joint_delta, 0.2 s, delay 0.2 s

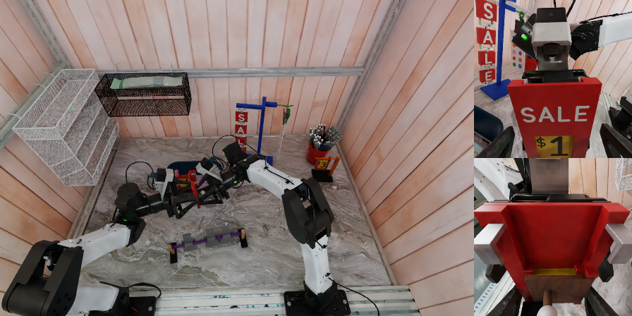R joints 31 117 91 -36 -75 -42, 295 64 205, -39 89 -23, 90 31 -32, 61. L joints -15 80 28 50 56 -17, 294 84 229, 33 -95 -2, -89 -31 32, 86. Camera -114 -51 893, 64 -2 -77, -3 -100 0

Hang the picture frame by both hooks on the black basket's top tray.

R500500500500500500494 L500502501504499500498
